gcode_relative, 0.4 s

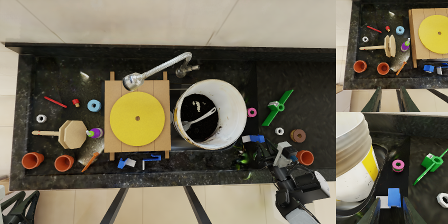R 387 -426 78, 86 16 -49, 19 -98 0, 37. L 288 308 261, 57 -1 -82, -1 -100 0, 31. Camera 459 -10 692, 8 -7 -99, -1 -100 6

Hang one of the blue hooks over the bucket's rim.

T1 G91 G1 X9.2 Y2.2 Z-4.7 A0.0 B0.0 C0.0 S37.6
T2 G91 G1 X0.0 Y0.0 Z0.0 A0.0 B0.0 C0.0 S31.2
